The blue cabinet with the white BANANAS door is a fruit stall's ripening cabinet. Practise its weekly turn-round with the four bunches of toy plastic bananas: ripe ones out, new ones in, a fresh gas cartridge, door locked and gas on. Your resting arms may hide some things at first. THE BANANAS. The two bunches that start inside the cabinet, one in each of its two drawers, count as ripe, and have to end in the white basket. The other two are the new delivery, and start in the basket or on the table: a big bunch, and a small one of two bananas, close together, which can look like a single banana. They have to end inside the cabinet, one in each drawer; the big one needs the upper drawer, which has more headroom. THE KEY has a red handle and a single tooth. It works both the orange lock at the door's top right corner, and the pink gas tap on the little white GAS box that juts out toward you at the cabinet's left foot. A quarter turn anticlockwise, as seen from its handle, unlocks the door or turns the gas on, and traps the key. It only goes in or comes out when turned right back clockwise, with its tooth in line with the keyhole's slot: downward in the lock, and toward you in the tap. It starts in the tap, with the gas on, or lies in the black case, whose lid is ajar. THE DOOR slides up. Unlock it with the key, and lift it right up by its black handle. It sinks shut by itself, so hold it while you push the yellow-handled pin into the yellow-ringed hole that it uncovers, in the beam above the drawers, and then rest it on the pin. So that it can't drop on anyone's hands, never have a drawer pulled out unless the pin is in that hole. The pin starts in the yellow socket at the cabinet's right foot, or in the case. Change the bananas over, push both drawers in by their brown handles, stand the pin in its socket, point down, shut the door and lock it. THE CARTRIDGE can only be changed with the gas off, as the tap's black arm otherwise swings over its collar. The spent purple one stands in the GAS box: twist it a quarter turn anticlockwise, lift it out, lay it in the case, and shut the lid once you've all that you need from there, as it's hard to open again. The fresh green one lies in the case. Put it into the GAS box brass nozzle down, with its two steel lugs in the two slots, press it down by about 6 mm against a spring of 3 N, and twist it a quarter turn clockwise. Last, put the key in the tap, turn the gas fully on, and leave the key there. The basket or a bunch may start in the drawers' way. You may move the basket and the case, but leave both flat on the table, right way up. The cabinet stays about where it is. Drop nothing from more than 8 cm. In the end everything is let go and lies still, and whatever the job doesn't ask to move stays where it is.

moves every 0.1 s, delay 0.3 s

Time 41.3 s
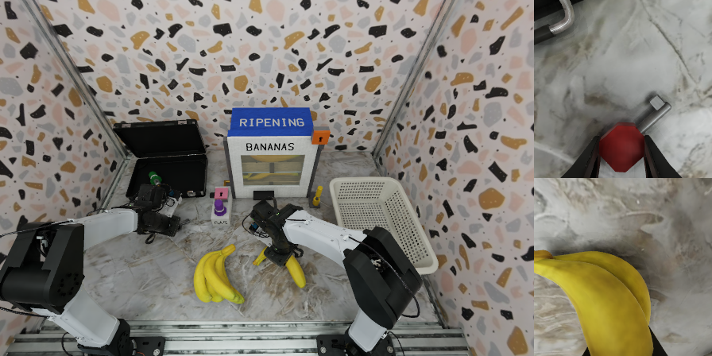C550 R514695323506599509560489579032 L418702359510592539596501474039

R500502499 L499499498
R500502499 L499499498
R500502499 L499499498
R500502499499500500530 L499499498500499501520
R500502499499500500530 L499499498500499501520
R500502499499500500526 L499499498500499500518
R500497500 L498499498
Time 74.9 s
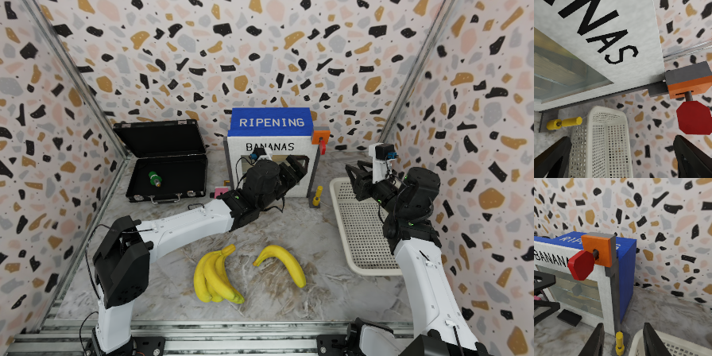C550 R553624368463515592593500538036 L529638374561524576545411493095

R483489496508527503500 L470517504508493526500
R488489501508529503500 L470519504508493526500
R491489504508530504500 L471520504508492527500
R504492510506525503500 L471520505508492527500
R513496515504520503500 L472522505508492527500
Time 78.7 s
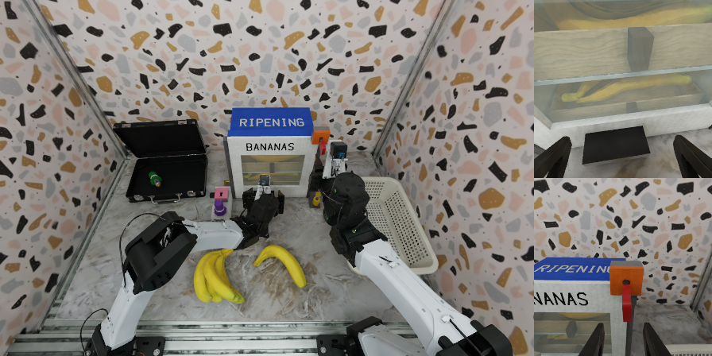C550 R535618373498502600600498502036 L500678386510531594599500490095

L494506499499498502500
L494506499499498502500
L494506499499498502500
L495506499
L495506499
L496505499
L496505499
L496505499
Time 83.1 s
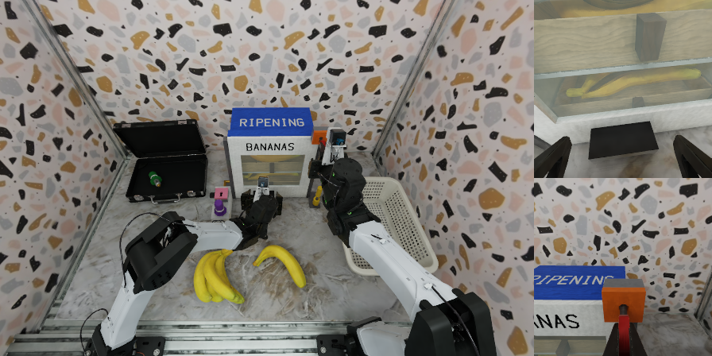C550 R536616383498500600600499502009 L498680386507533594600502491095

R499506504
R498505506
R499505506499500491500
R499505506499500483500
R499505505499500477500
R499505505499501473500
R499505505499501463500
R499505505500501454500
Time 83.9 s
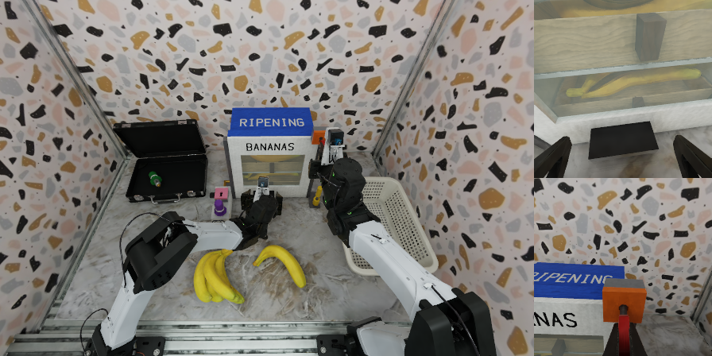C550 R536617383498500600600492502009 L498680386507533594600502491095

R499505505500501447500
R500505505500501443500
R500505505500501442500
R501505505500501441500
R501505505500502441500
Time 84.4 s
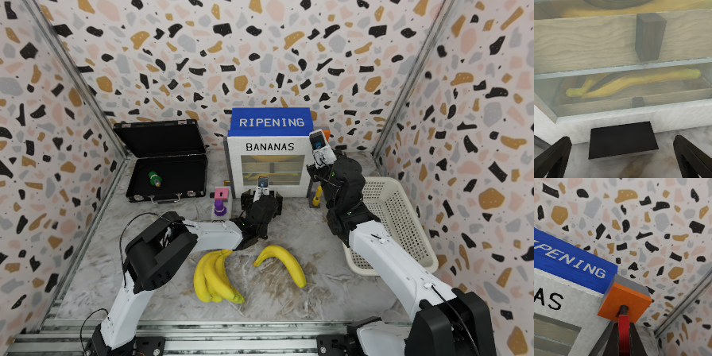C550 R537618383497500600586449503009 L498680386507533594600502491095

R501505505501502440500
R502504505501502440500
R502504505501502440500
R502503505501502456500
R503503505501502472500
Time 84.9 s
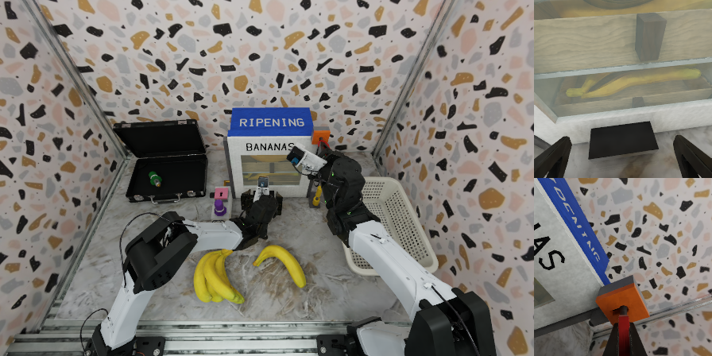C550 R540620383496501600536407503009 L498680386507533594600502491095

R503502505500502485500
R503502505500502492500
R503502505500502495500
R503502505500502496500
R503502505500502497500
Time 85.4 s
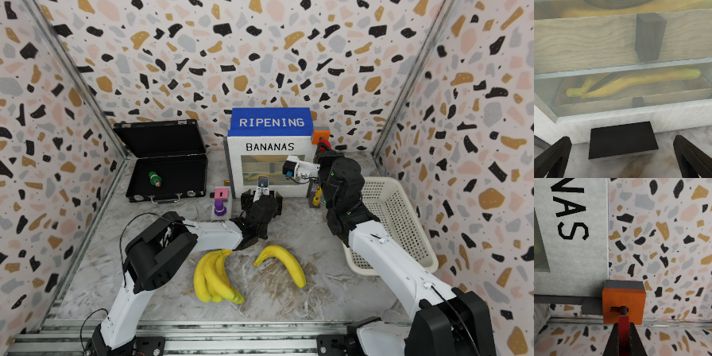C550 R541620383496502600495400502009 L498680386507533594600502491095

R503502505500502498500
R503502505500502498500
R503502505500502498500
R503501505
R503502505
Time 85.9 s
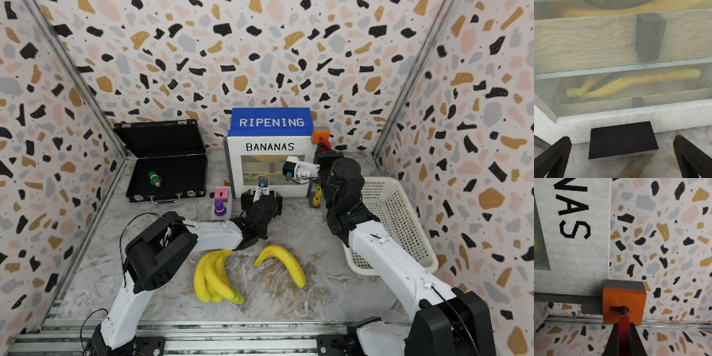C550 R541620383496502600493400502009 L498680386507533594600502491095

R503502505
R503502505500502498528
R503502505500502498528
R502502504500502498516
R501504502
R501503501
R500502501
R500503485
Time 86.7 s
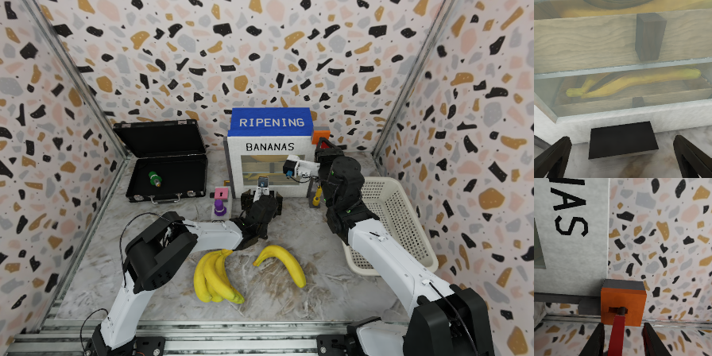C550 R542619384497502600492400501036 L498680386507533594600502491095

R501503470
R501504468
R501509466495501507500
R501517469490501513500
R502528472485502518500
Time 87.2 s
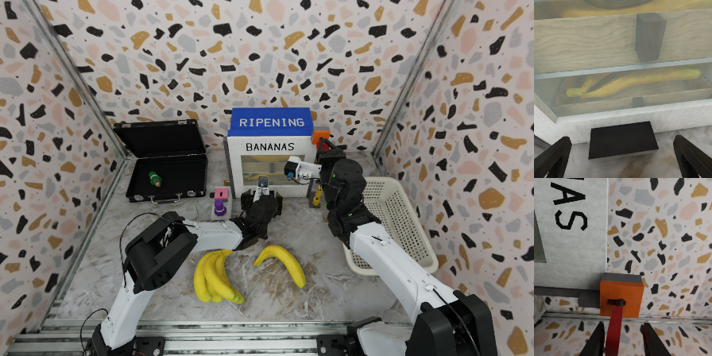C550 R543618381498500600492400500036 L498680386507533594600502491095

R503532476483502522500
R503535480482502523500
R502537482482502524500
R501534481482502525500
R501531480483502525500
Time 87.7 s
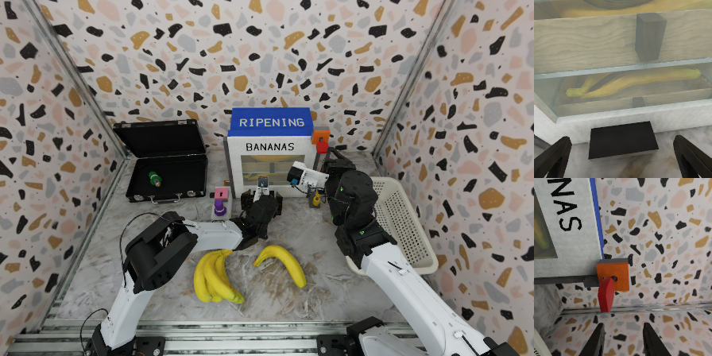C550 R544617370499504600509401504036 L498680386507533594600502491095

R501528480483502526500
R500525480484502526500
R500522481485502526500
R499521482485503527500
R500520485485504527500
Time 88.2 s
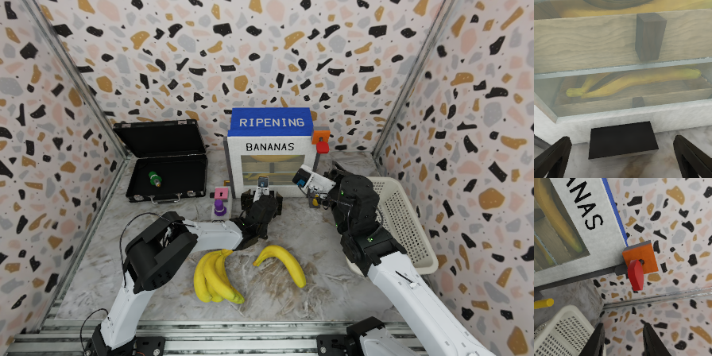C550 R544626364500520598538409519036 L498680386507533594600502491095

R500520487485505526500
R500520488485506526500
R500521489485506526500
R500521492484508525500
R500522494484508525500
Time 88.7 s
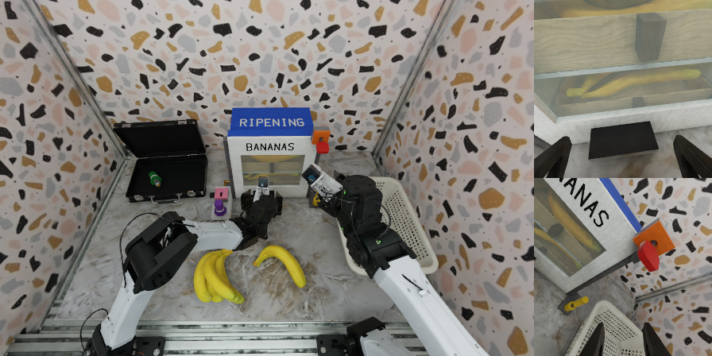C550 R543630359497532595564428527036 L498680386507533594600502491095

R499522495483509524500
R500523495483509524500
R500522494483509524500
R500522494484509525500
R499523494484510524500
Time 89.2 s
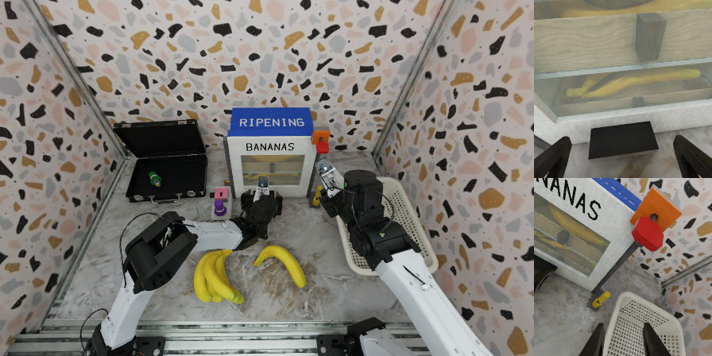C550 R543634358496544590584453527036 L498680386507533594600502491095

R498522494484510524500
R497521494484510524500
R498520494484511524500
R498520493484512523500
R498520493483512523500
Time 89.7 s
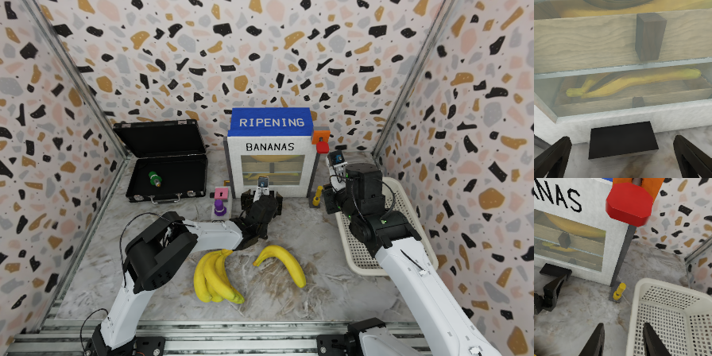C550 R543638358494555584596481519036 L498680386507533594600502491095

R498520493483513522500
R499520492483514522500
R498520492483515521500
R499520491483515520500
R499519492483516520500
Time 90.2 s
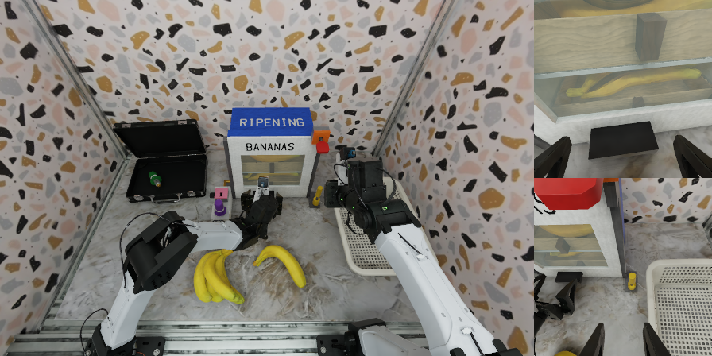C550 R543641359491564577600509504036 L498680386507533594600502491095

R499519491483516520500
R499519491482516520500
R499519490482516519500
R499519490482516519500
R498519490482517519500
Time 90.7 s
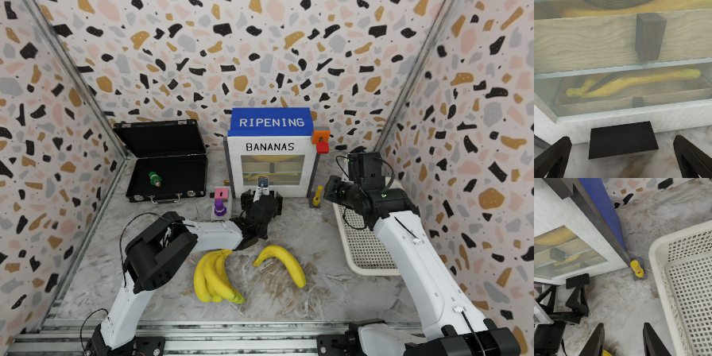C550 R543644360489572569593531482036 L498680386507533594600502491095

R498519491482517519500
R498518491482517519500
R499518492482517518500
R499518493482518518500
R498517495482517517500
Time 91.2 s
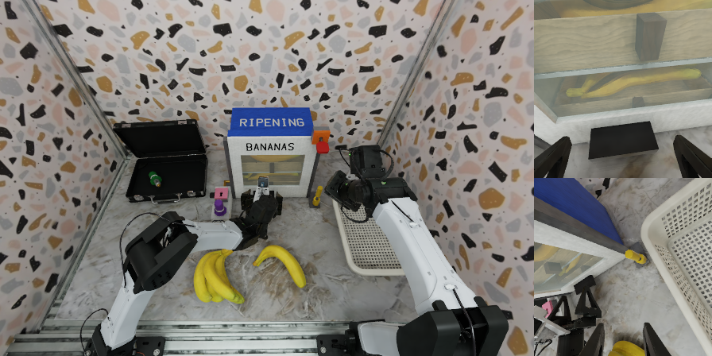C550 R544647362486579560579545458036 L498680386507533594600502491095

R497517495483516515500
R497515493484513512500
R497514492485512511500
R498513493486512510500
R498514494486512509500
